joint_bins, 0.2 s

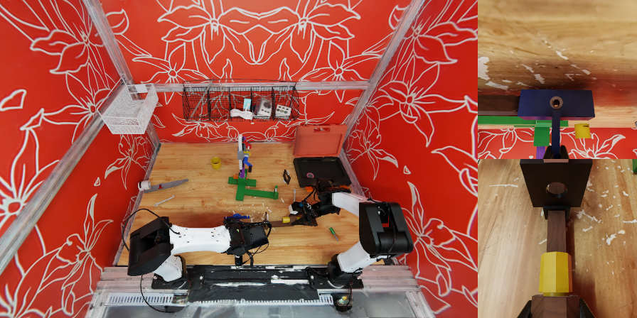R joints 2 91 43 -47 -48 -94, 217 -171 51, -6 75 -66, 100 7 -1, 32. L joints -73 86 48 -42 -39 108, 175 76 69, 63 5 -77, -6 100 2, 6. Camera -138 59 881, 65 1 -76, 0 -100 -1

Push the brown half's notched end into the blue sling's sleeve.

128 128 128 128 128 129 0 128 128 128 128 128 128 0
